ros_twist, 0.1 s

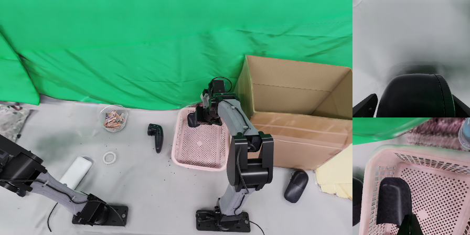R 383 -142 115, 27 27 -92, 11 -96 -25, 4. L 147 582 32, 7 5 -100, 62 -78 0, 92. Camera -109 -40 877, 55 0 -84, 4 -100 2

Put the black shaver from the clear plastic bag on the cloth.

right_twist: {linear: {x: -0.003, y: -0.002, z: -0.008}, angular: {x: 0.00, y: 0.00, z: 0.00}}
right_gripper: {position: 0.000}
left_twist: {linear: {x: 0.000, y: 0.000, z: 0.000}, angular: {x: 0.00, y: 0.00, z: 0.00}}
left_gripper: {position: 0.092}
